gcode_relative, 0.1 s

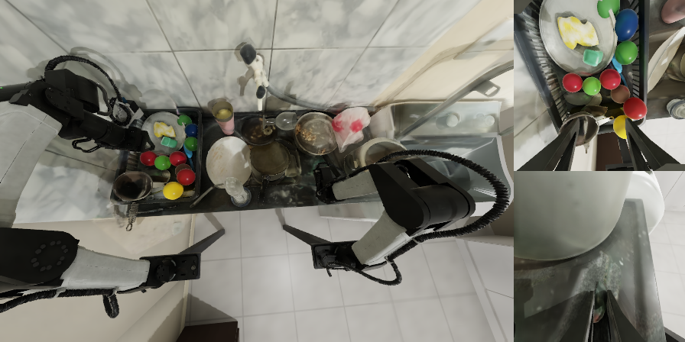R 253 -415 -8, 15 -77 -62, -99 -17 -4, 17. L 410 371 210, 15 -2 -99, -17 -99 0, 63. Camera 172 10 666, 27 -5 -96, -6 -100 3

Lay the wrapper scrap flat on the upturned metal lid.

T1 G91 G1 X-1.6 Y3.7 Z6.2 A-0.2 B-0.1 C0.0 S14.4
T2 G91 G1 X0.0 Y0.0 Z0.0 A0.0 B0.0 C0.0 S63.3
